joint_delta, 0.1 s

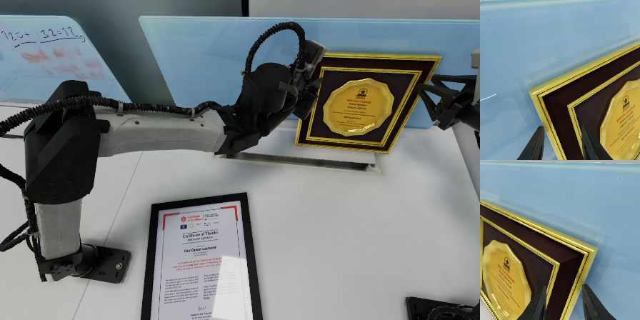R joints -3 88 39 40 -38 -12, 425 -320 206, 81 57 -13, 58 -81 10, 37. L joints -53 126 90 29 -21 4, 428 -78 207, 84 -54 -12, -55 -83 -12, 37. Camera 1 -9 568, 48 14 -87, 15 -99 -7

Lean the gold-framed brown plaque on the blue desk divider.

R518513514509463500499 L492509522505561515498
